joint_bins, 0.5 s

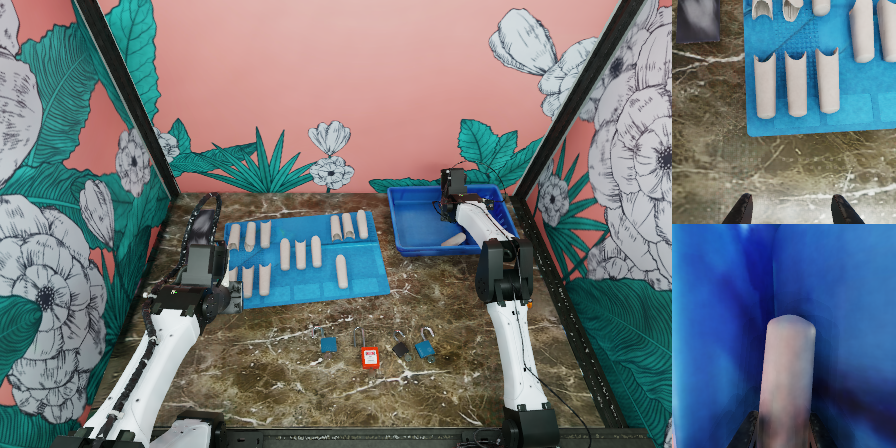R joints 4 158 137 -27 21 95, 673 -319 27, 65 -32 -69, -72 3 -69, 28. L joints -5 63 48 -43 -4 -6, 281 296 154, 53 3 -85, 5 -100 -1, 47. Camera -119 64 891, 64 -1 -77, -1 -100 1

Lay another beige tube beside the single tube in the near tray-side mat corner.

129 88 94 132 126 121 20 128 128 128 128 128 128 128
